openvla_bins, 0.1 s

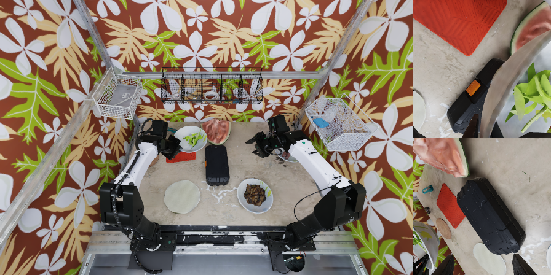R 219 46 828, -45 19 87, 58 81 13, 56. L -134 59 862, 40 17 90, 50 -86 -6, 6. Camera 904, -1 -63 -78

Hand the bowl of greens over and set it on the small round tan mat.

134 130 129 128 132 133 159 117 130 129 127 123 121 0
